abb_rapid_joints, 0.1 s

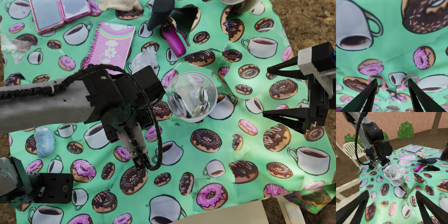R joints 34 62 22 19 -46 -4, 180 -132 173, 13 96 -25, 96 -19 -20, 93. L joints -58 99 56 -46 0 98, 148 160 13, 0 0 -100, -41 91 0, 64. Camera -7 -2 694, 27 11 -96, 3 -99 -11
T_ROB_R: MoveAbsJ [34.3,62.3,21.8,18.9,-45.7,-3.8], vmax, fine, tool0;
T_ROB_R: g_MoveTo 92.7;
T_ROB_L: MoveAbsJ [-58.3,99.5,55.5,-46.0,0.5,97.9], vmax, fine, tool0;
T_ROB_L: g_MoveTo 63.7;

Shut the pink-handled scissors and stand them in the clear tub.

T_ROB_R: MoveAbsJ [34.0,61.3,22.5,18.4,-46.4,-4.4], vmax, fine, tool0;
T_ROB_R: g_MoveTo 93.2;
T_ROB_L: MoveAbsJ [-58.6,99.8,55.1,-45.1,0.1,97.1], vmax, fine, tool0;
T_ROB_L: g_MoveTo 58.3;
